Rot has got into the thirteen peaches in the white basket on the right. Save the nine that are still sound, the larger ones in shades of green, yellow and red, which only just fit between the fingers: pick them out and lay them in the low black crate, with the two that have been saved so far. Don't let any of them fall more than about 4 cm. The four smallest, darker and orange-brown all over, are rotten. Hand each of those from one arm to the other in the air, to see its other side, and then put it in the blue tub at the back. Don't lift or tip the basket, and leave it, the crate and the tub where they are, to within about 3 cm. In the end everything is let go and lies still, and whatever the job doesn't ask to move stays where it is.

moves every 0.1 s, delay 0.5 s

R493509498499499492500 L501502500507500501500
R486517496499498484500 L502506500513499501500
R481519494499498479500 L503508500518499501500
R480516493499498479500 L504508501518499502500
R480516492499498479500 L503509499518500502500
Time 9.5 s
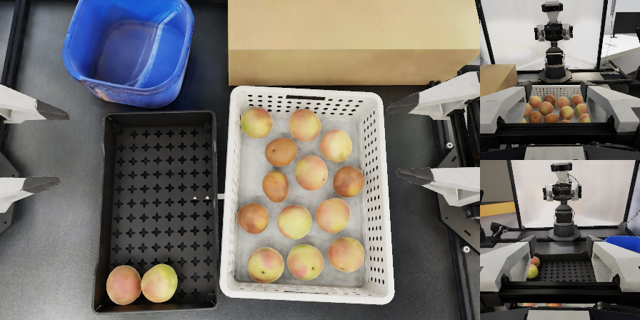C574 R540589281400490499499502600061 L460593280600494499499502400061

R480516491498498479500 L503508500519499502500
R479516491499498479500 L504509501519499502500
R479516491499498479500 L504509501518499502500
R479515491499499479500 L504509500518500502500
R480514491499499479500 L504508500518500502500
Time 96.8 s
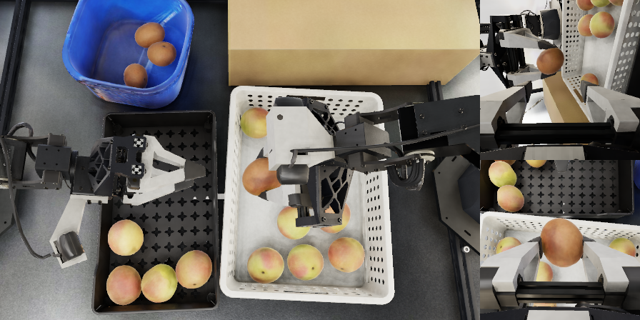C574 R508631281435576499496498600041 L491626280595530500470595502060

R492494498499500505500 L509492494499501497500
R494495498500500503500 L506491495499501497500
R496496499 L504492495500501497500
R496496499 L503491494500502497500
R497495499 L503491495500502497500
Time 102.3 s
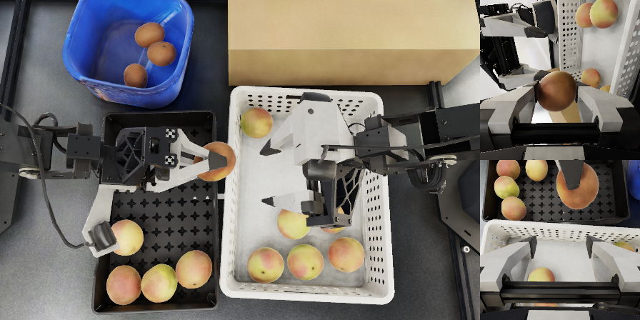C574 R511628282428570500498498600060 L496628286592539504461592508041

R508508511507497496500 L484500528505497513500
R507508511509498496500 L481501530505497515500
R506507509508498496500 L484500525504497512500
R506508510508497496500 L482501527503497513500
R507510512509497495500 L481500529504498516500
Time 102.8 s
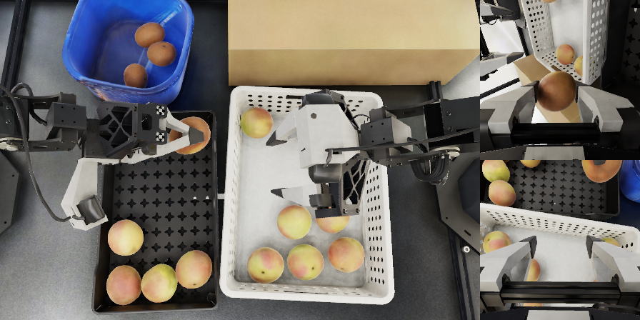C574 R513630286431573503491488599060 L486631298581557513441580513041

R506510510508498495500 L484500525503497513500
R507512511508498494500 L483501526503496515500
R507512513510497493500 L481503528504496518500
R507513514511497492500 L477505534504494521500
R507512516511497492500 L476505537504494522500
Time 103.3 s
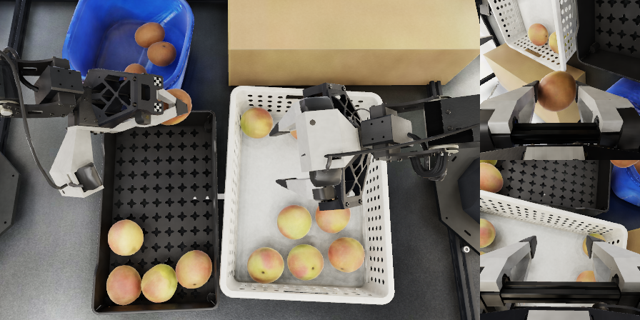C574 R515631289434575509486476596060 L479632309566572520425564516041

R506512515511496492500 L475504537502495522500
R505511516511496492500 L475504537501495523500
R504511516511496491500 L474505537499496523500
R502510515511495491500 L474506536498497523500
R502507511507497494500 L482504524499498516500
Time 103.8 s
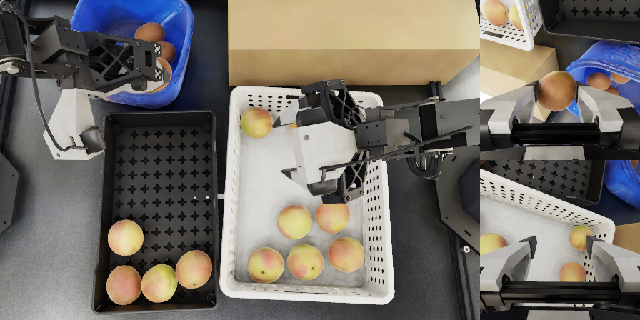C574 R518635295441579518477463590060 L469633324541586529409539511041

R500507511507497495500 L483509521497499516500
R500508512508496493500 L481515523496501519500
R500506509506497495500 L484512518497501514500
R500507509506497494500 L485518515496502515500
R499509511508496493500 L486526513494504517500
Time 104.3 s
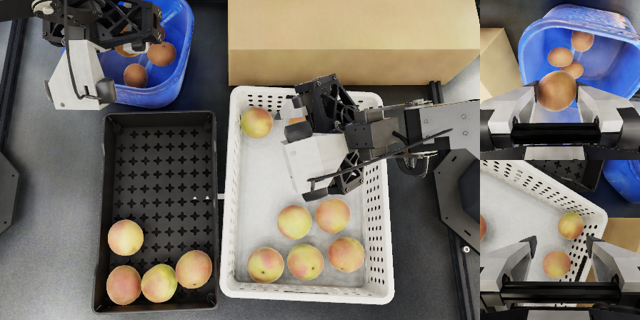C574 R519639299448582525467454582060 L460635338512595530401511505041

R498511512509495491500 L485535511493505518500
R498511512509494491500 L485538510494504515500
R499508508506496494500 L490525506496503510500
R499506506504497495500 L492522505498502505500
R498505506504497496500 L492522505499501502500
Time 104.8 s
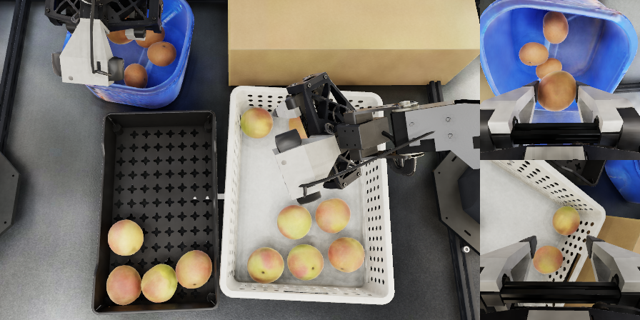C574 R519642302453583530459450576060 L455643345493597524401491507041

R498505506504497496500 L491524504499500502500
R499505506503498496500 L488523502499499503500
R499504505503498496500 L489520500499500503500
R499504505502499498500 L489516499499500503500
R499505505 L490514498499500503500
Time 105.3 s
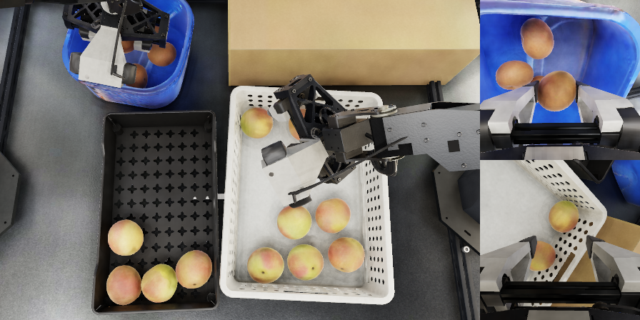C574 R518646305459585534449448568060 L453655349483597520402481510041

R498505506502500499500 L490512498498500503500
R499506506 L490511498498500503500
R499505505 L490511498499500503500
R498504505501501499500 L490511497499500503500
R499504505 L491509497499501503500
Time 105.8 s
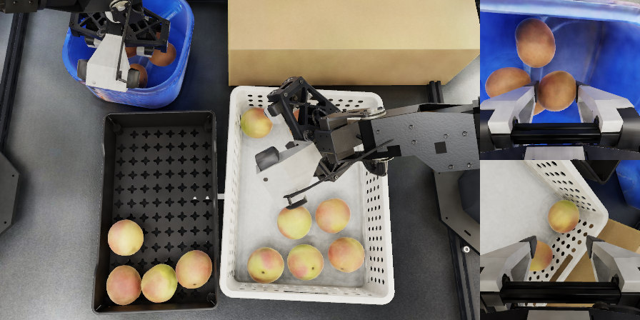C574 R518648306461585536445447565060 L451663351483596520402481507041

R499502504 L491505497498501503520
R500501503 L491504497498501504520
R500499503 L492503496498501503513
R500500503 L493502496499501503500
R500500503 L493501496499501503500
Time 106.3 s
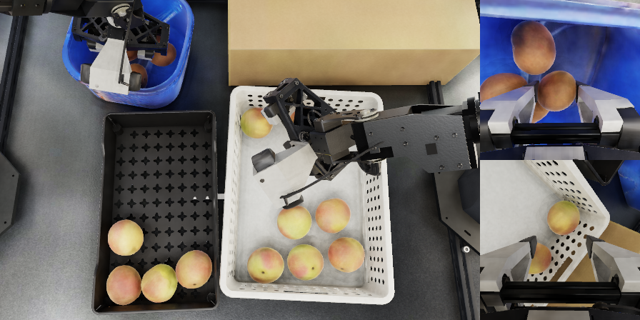C574 R517650307462585537443447563060 L451666351483597520402481506041

R501500503 L492502496498501503500
R501500502 L495501497
L496501498
L497500498
hold
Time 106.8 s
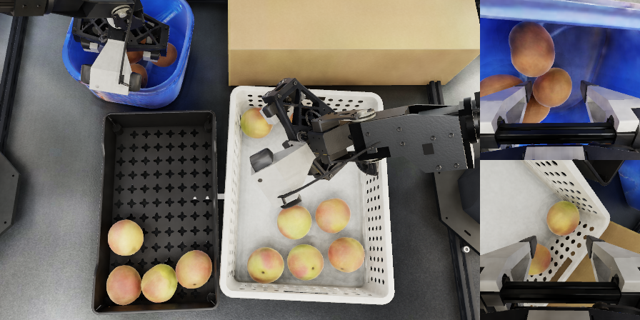C574 R517650307462585537444447564060 L450667351482596519402481506060

hold
hold
hold
hold
hold
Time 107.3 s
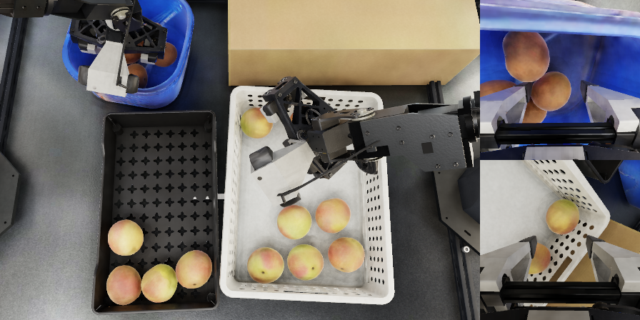C574 R517650307463585537444447564060 L449667350480596518403479507060

R495511505500498499500
R492521511501498498500
R488529516503497497500
R486532518503496497500
R487530515502497498500
R490526513
R492518508500500500494
R495513505500500499494
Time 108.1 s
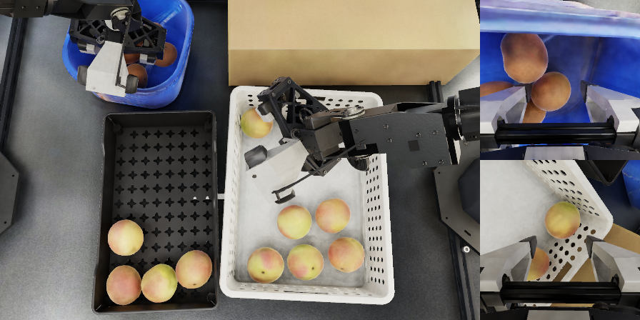C574 R514658312464585538441448562060 L448667350480596518403478507060

R496506502501500500488
R499502501501500500488
R499501499500500500488
R500500499500499500488
R502492495500498500488 L504486497500501500500
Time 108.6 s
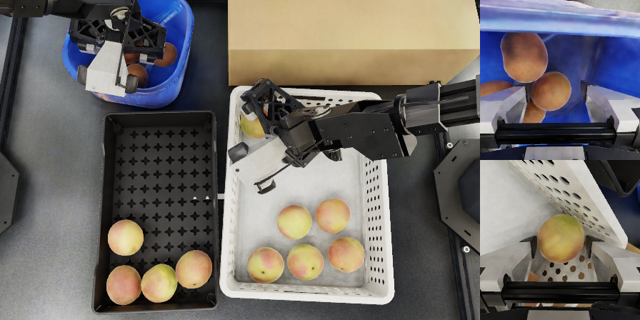C574 R511667316465585539440448561056 L448667350480596518403479507060

R504482492500498500494 L507473495500502500500
R511464484500497500494 L512454492501504500500
R516450476500495501494 L519441490501506499500
R521443470500494501504 L522435487501507499500
R525443469499494501500 L520434487501507499500
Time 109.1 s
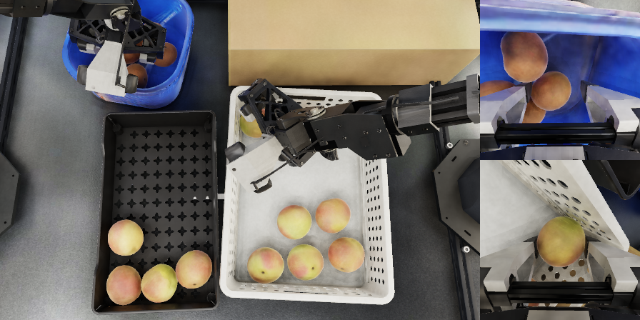C574 R510667316465585539440448560051 L448666350480596518403478507060

R519463478499496500500 L515456490501505499500
R511484488 L510478495
R506498495 L507494498
R504500497 L507496500
R504500497 L507497500
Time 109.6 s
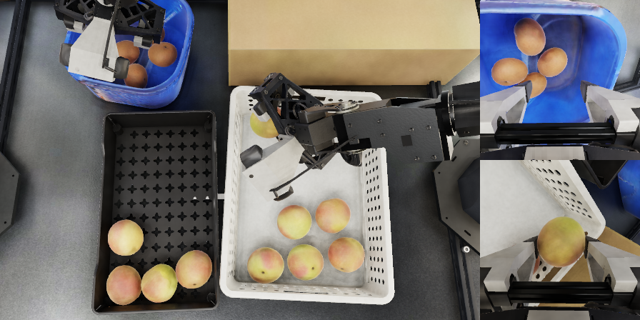C574 R516647309463585538437447557051 L452643346480596519404477514060

R504500497 L506498500
R502500497 L504500499
R501500498
hold
hold
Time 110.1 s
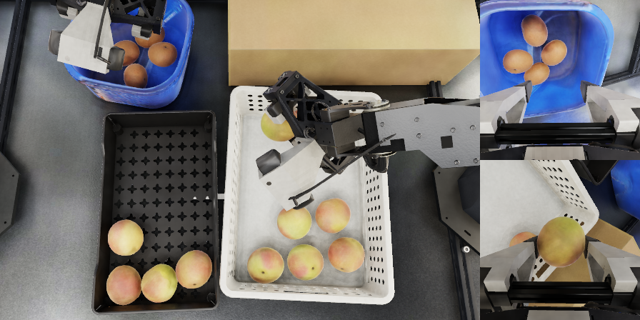C574 R518643306463585537436448557051 L454638345481596520404478515060

hold
hold
hold
hold
hold
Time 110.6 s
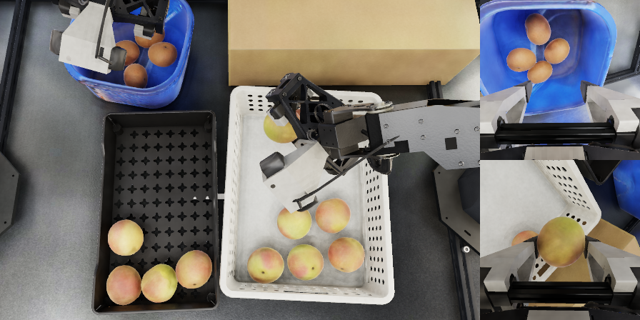C574 R519643306462585536436448556051 L455637345481596521404478516060

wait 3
R490500491496502502500 L495499500500498498500
R480500482493504503500 L492498500501496495500
R472499475489509505500 L486497500502494493500
R470500473486514505500 L481496500502492493500
R470500474484517504500 L479496501502492493500
R470501475484518504500 L479497500502492492500
R471501475485518503500 L478497500502492492500
R471500474485518502500 L478496500503492492500
R471499475486519502500 L479497499502492493500
R470499475486519502500 L480498499502492493500
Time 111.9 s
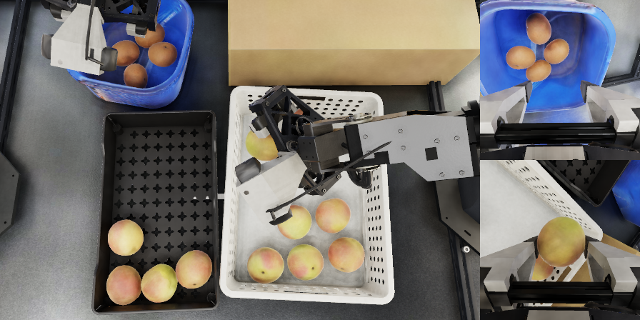C574 R509643296462588528448455572051 L452637344489597522401486510060

R471499475486519501500 L479499499502491493500
R472499476487520500500 L480499499502491492500
R472498476488520499500 L480499500502492492500
R472499476488520499500 L480500500502492493500
R473498475488520499500 L479500500502491493500
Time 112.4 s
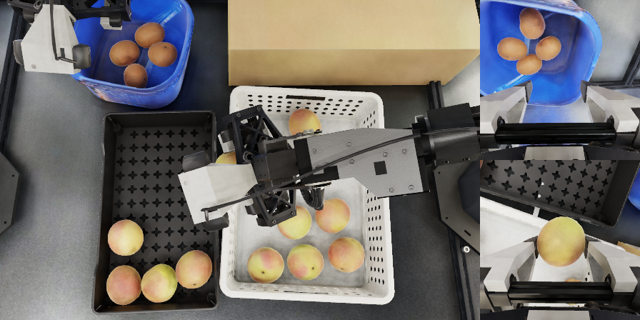C574 R496644285465592517476474594051 L444634344499597525400499499060

R473497476488520499500 L480501498501492493500
R473497476489520498500 L480501499501492493500
R473497476490520498500 L480501499502492493500
R475500477490521497500 L481501499502491493500
R475502477491521497500 L480501499502491493500
